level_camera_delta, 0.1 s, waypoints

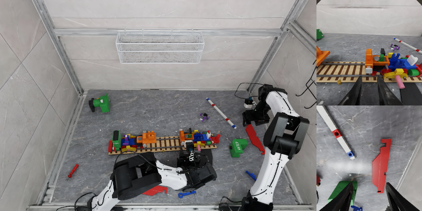R 506 806 542, 0 100 1, 100 0 9, 65. L 134 795 392, -6 25 97, 100 -1 7, 31. Camera 888, 1 77 64, 100 -1 0

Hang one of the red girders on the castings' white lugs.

R519515503499499500501 L498503500499500502499
